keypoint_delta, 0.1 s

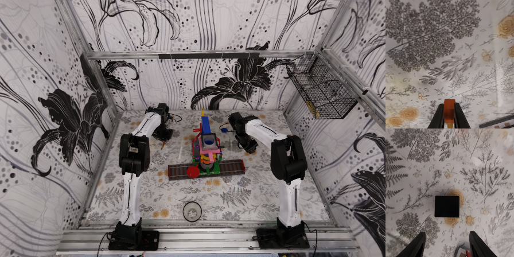R 291 819 558, 39 90 19, 45 0 -90, 56. L -164 834 606, 3 99 12, 94 1 -33, 12. Camera 897, -1 77 64, 100 1 0

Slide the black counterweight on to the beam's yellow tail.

R498509503512492510514493501 L500500500488500504512500496
